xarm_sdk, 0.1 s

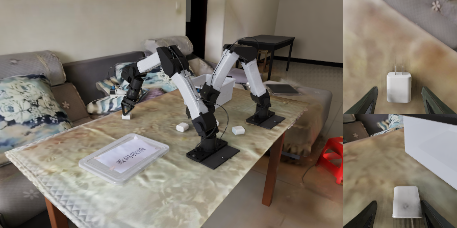R 276 -8 25, 82 -38 -43, -45 -89 -5, 72. L 507 258 42, 30 22 -93, 62 -78 2, 71. Camera -533 988 553, 64 -66 -39, -71 -70 0
right.set_servo_cartesian([275.5, -7.8, 25.1, -173.2, -64.3, -32.6])
right.set_gripper_position(661)
left.set_servo_cartesian([507.4, 258.3, 41.9, 178.9, -22.0, 38.8])
left.set_gripper_position(651)

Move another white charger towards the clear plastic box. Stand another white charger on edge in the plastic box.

right.set_servo_cartesian([273.3, -15.4, 16.2, -179.9, -64.7, -26.6])
right.set_gripper_position(663)
left.set_servo_cartesian([506.1, 259.6, 21.2, 180.4, -19.9, 37.8])
left.set_gripper_position(661)
